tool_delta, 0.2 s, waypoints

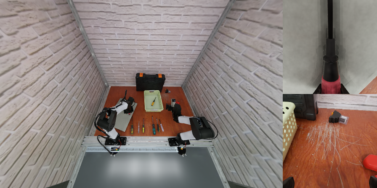R 354 808 496, 3 40 92, 100 -7 0, 91. L -139 859 415, -4 99 15, 96 0 27, 22. Camera 892, 1 78 62, 100 -1 0

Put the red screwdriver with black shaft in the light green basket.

R500500500 L501500499500501500494
